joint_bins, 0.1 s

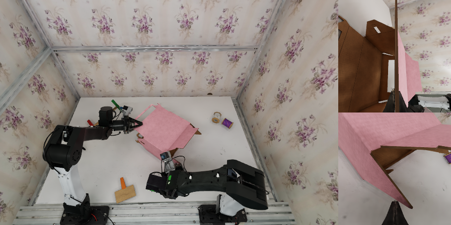R joints 75 87 44 -41 54 49, 193 -100 94, 80 -14 -58, 17 -88 45, 0. L joints -9 113 59 26 67 -51, 410 86 137, 20 -96 -20, -17 -23 96, 3. Camera -141 -57 885, 65 -1 -76, -1 -100 1

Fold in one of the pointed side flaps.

126 128 120 145 137 119 0 128 128 128 128 128 128 0
